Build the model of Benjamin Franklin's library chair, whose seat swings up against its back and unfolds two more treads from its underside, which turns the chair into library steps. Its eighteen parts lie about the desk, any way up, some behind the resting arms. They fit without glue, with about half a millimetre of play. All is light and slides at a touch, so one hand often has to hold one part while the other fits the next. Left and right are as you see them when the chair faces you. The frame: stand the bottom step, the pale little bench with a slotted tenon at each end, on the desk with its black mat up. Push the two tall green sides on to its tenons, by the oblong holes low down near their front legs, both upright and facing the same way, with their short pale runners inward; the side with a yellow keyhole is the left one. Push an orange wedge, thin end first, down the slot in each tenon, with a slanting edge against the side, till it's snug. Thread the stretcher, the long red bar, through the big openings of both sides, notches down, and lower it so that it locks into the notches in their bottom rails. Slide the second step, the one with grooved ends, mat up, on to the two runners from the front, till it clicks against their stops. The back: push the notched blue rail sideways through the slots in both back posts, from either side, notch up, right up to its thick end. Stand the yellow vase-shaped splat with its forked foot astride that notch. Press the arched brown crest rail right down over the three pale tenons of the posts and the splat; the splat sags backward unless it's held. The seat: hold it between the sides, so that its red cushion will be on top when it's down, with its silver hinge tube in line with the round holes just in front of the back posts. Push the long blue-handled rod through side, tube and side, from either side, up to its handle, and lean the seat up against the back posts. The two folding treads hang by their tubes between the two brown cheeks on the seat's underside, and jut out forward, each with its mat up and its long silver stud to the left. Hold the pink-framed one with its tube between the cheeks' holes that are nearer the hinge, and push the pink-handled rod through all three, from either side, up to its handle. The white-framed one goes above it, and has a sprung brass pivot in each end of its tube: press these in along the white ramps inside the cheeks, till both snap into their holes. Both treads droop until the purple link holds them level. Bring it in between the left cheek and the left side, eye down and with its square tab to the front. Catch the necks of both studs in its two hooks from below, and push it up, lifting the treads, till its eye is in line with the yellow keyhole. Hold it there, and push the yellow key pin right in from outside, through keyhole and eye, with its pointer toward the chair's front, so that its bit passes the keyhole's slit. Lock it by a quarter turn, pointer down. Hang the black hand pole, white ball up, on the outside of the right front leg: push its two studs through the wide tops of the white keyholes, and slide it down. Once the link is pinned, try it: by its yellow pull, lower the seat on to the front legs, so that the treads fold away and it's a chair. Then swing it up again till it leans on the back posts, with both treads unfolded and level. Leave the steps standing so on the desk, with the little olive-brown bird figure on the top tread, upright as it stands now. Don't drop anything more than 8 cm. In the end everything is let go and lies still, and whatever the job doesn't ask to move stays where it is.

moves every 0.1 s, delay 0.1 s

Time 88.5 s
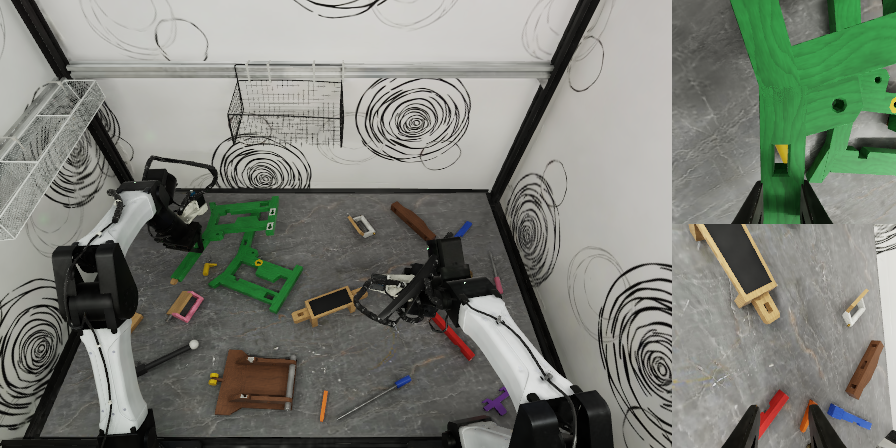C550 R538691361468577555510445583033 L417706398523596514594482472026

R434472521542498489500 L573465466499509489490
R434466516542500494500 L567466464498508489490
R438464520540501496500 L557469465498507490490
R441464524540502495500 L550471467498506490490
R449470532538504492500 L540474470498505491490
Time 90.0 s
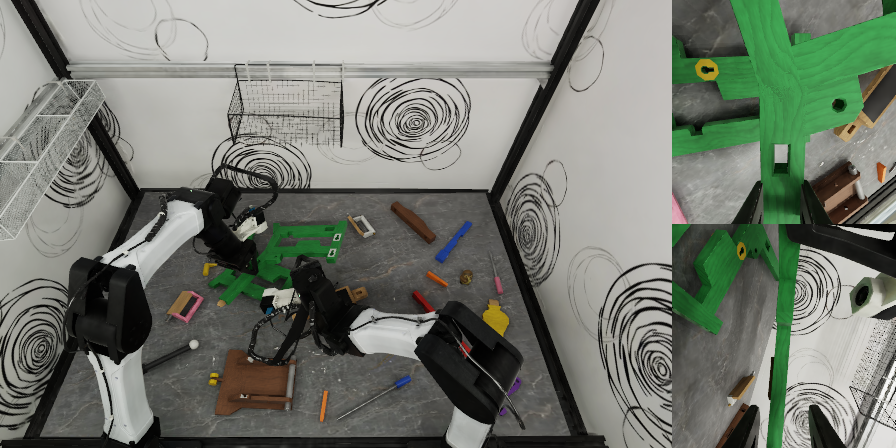C550 R486688376470531590469407522034 L455696375535594499584468457026

R503484509506505504500 L507483498502501495490
R503484509506505504500 L507483498502501495490
R503484509506505504500 L507483499503501495490
R503484509506505504500 L507483499503500495490
R503484509506505504500 L506483500503500495490
R502486508506504504500 L506483500503500494490
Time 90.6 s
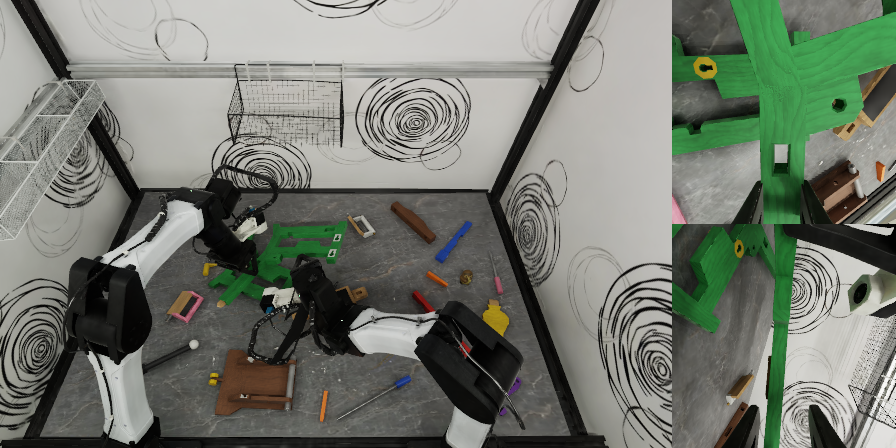C550 R487687377471530591470407521034 L455696375535594498585468457026

R502490506504503503500 L506483500503501495490
R501495503502502502500 L507483499503501495490
R501498502 L507483499503501495490
R500498501 L506483500503501494490
L506483500503501494490
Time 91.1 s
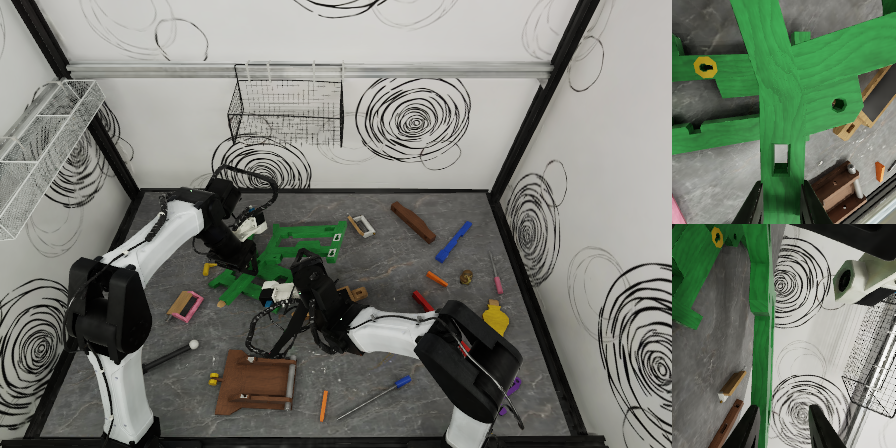C550 R487684378473526593473406518034 L455696375535594498585468458026

L507483500503501495490
L507483499503501495490
L507483499503501495490
L506483500503501495490
L506483500503501495490
L506483500503501495490
L507483499503501495490
L507483499503501495490
L506483500503501495490
L505484500503501495490
L505484500503501495490
L505484500503501495490
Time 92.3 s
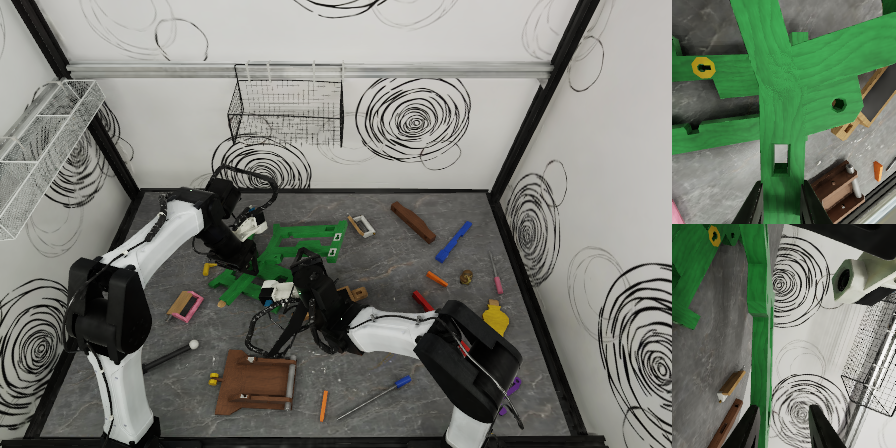C550 R487684378473525593473405518034 L455696375536593498584467458026

L505484500503501496490
L505485500503501496490
L506484500504501496490
L505484500504501496490
L505484500503501496490
L505485500503501496490
L505486500503501496490
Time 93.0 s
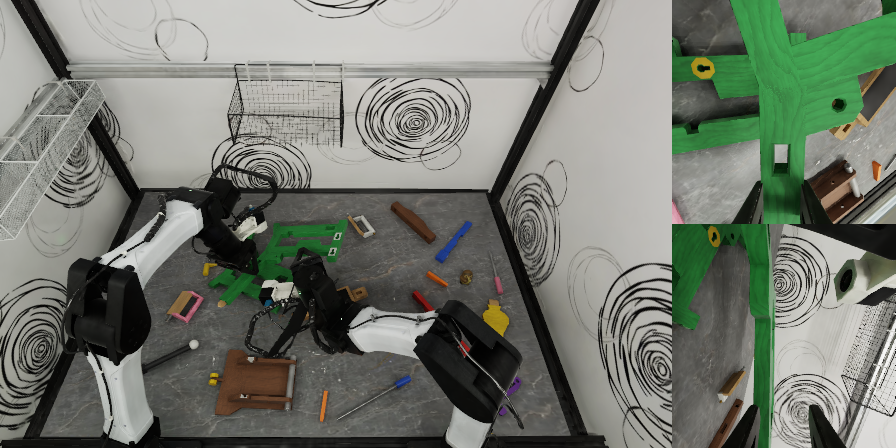C550 R487684378473525593474405518034 L455695375536593499584467457026

L505486500503501496490
L505486500503501496490
L505486500503501496490
L505486500503501496490
L504487501503501496490
L503491501502501497490
L502495501
L502498501
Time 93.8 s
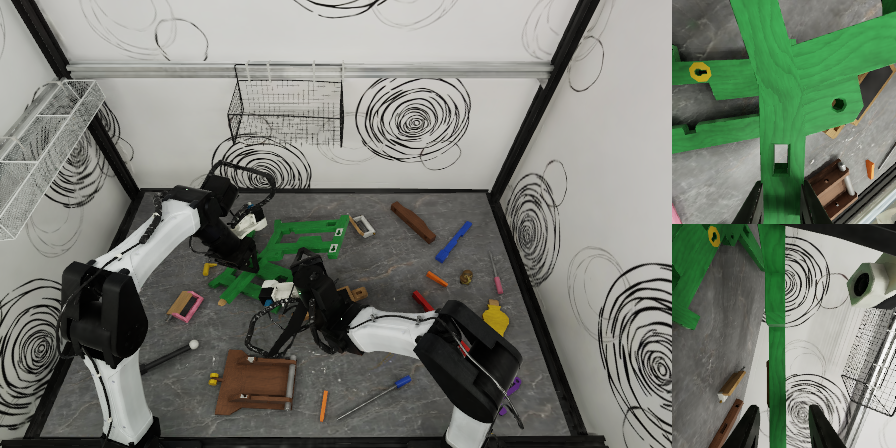C550 R487684378473525593474405518034 L456692374539592500583465457026

L501498502
L501498502
L501498502
L501498502
L501498502
L501499502
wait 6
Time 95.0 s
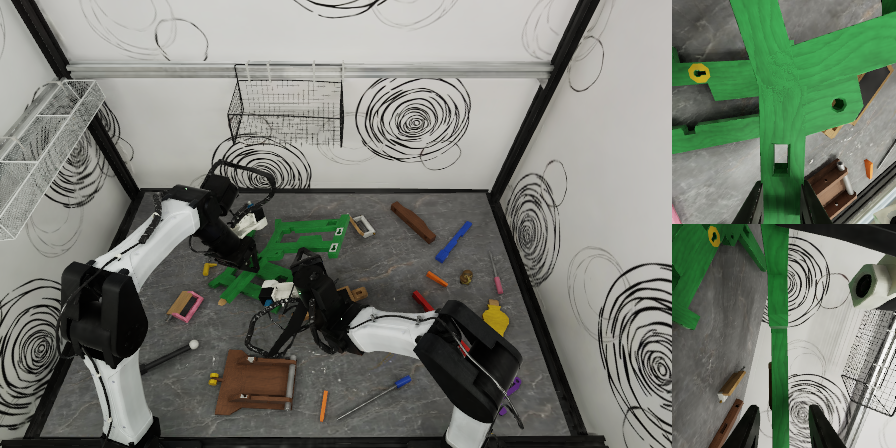C550 R487684378473525593474405518034 L457692374539592500583465456026

hold
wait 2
R500502503
R499503506
R499504510
R499504513499499500500
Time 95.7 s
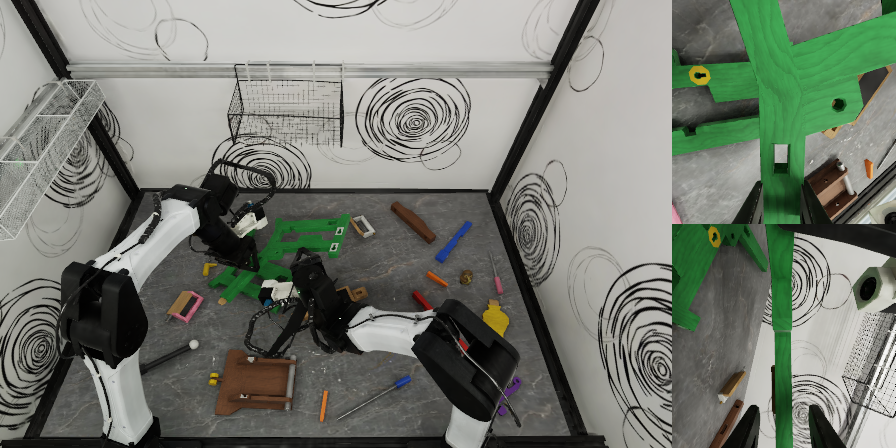C550 R487685379474525593473405518034 L457692375540592501582465456026

R498503513
R496503512
R495504508
R495504507
R496503507
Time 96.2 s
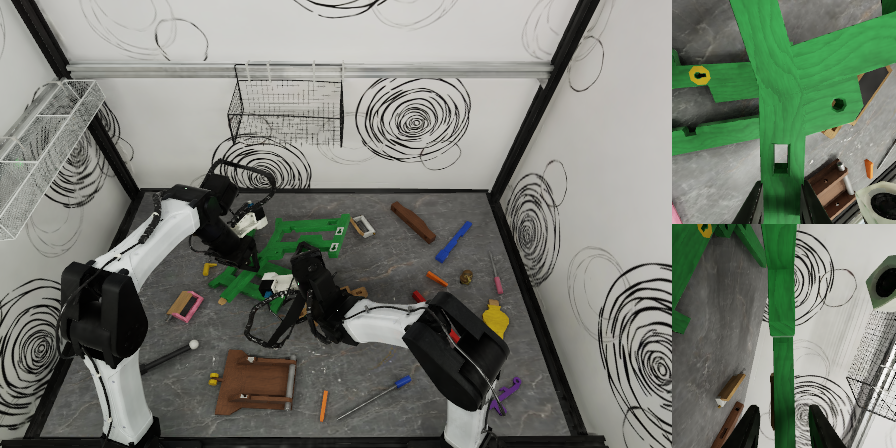C550 R487686384475526593474405519034 L457691375540592501582465456026

R496502507
R497501507
R497502506
R497501504
R498501502
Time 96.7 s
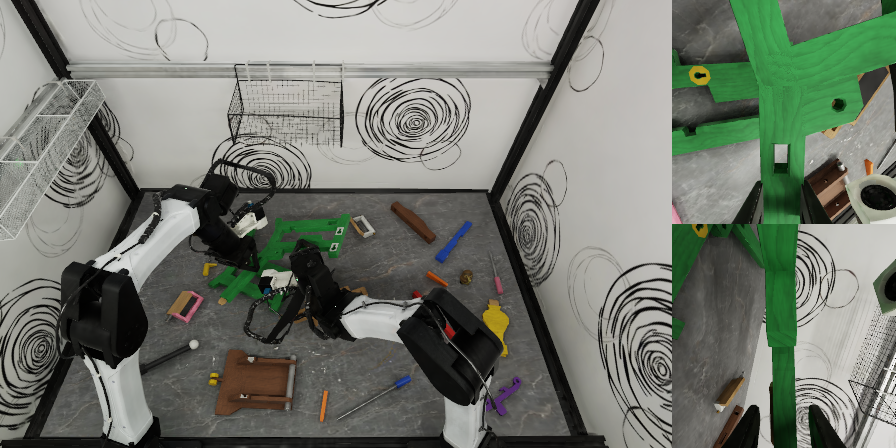C550 R486687386475526593475405519034 L457691375540592501582465456026

R498501501
R498501501
hold
hold
hold
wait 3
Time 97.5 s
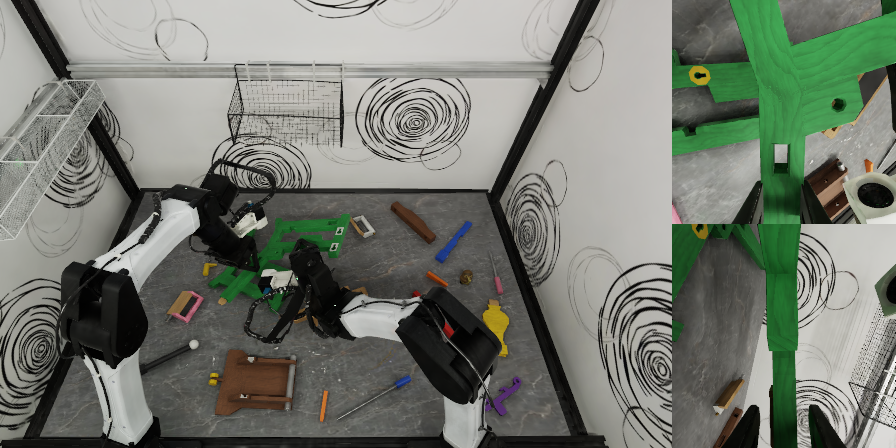C550 R485687387474526593474405519034 L457691375540592501582465456026

hold
hold
hold
R501500500500500500466
R501500500500501500466
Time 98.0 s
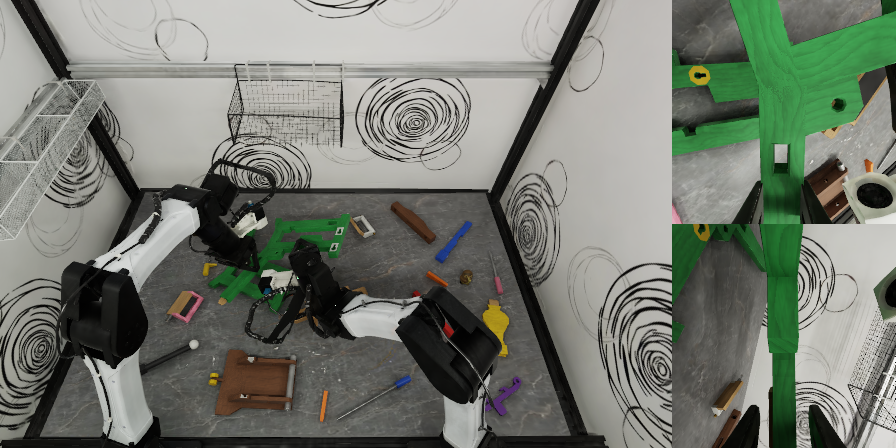C550 R485687387473526593473405519024 L457692375540592501582465456026

R501500500500501500486
R500500500500500500487
R500500499500500500487
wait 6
L500501499
hold
hold
L499501499500500500514
L499501499500500500512
L499501499500500500511
L497502498
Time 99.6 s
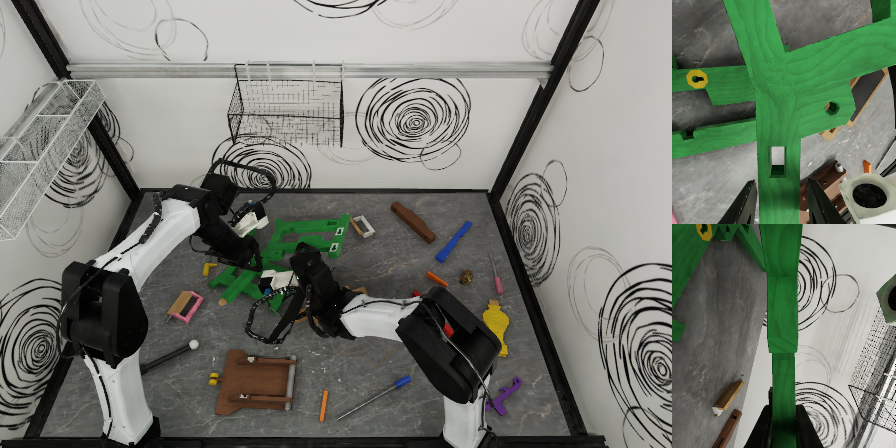C550 R485687387473527593473406519014 L458691375541591501582464455037

R500498500 L496503497
R500498500 L496503496
R500498500 L494497496
R500498500 L491491496
R500498500 L488484496
R500498500 L486480495499500503500
R500498500 L484483494498499503500
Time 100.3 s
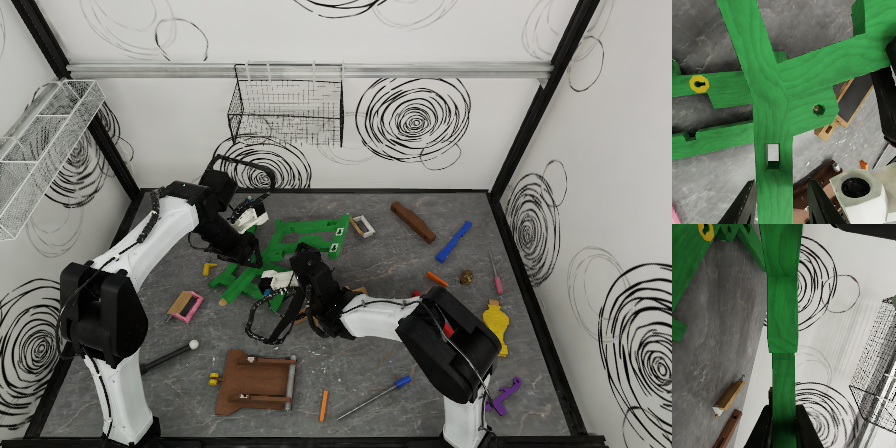C550 R485688387473527592473406519014 L457688376542591502581464454037

R500498500 L485487492497500503500
R508500496496501504490 L488493491496500503500
R516502493492503507490 L490497491497500503500
R530505486485505513490 L492500492497500503500
R540501482480508518490 L492502493497500503500
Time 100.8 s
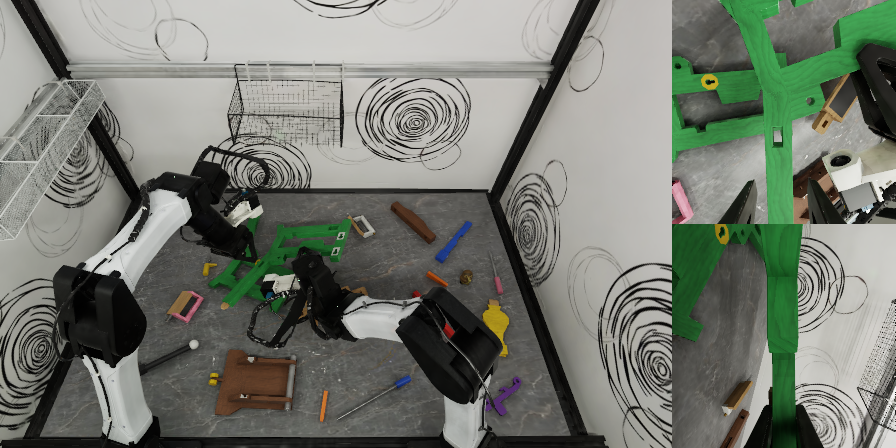C550 R487691385473532591473407524014 L455683376542591503581464454037

R549488484478514525490 L492502493497499503500
R551482487476518528490 L492501494498499503500
R553477489475521531490 L492501494498499503500
R556477489474523531490 L492501494498499503500
R553477489474526532490 L492501494498499503500
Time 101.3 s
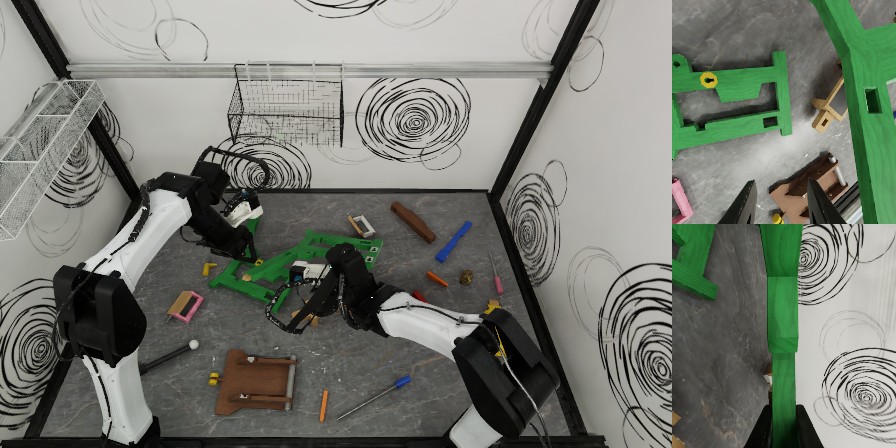C550 R506686381478547586506413549014 L455683376542591502581464454037

R549474489474527533490 L492501494498499503500
R537483495473528533490 L498507494502503502500
R528494500472528533490 L504512494506506500500
R517511508470528531490 L513520491513512498500
R510525513468527530490 L523521492521516495500
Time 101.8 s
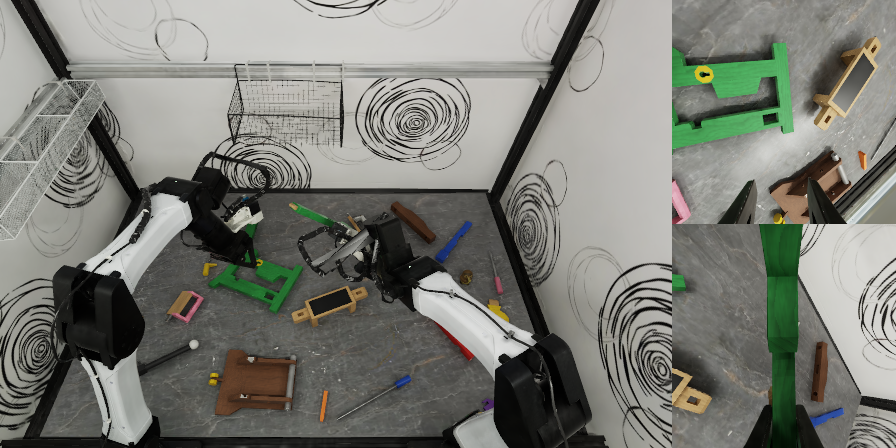C550 R523678382486562577554440559014 L455687373541591501580464453037

R507533514468526527490 L532523488529521492512
R507532512470526525490 L538523488535525489512
R506523508474524523490 L536521486537525488507
R505517507478523521490 L534518486539525487500
R498514501483518516490 L530512487537522487500
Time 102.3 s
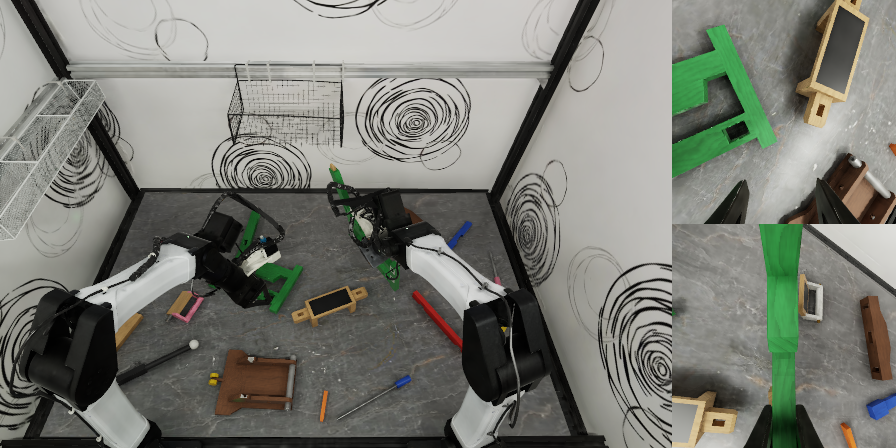C550 R526689390486581557584479550014 L464702360550586510562473426049

R492514496486514512490 L526507487535520487500
R487511491490509508490 L526504496529515489500
R486507491493505505490 L525503502524511491500
R488502492496503504490 L524502510518507493500
R491500494497501503490 L521504512512504495500
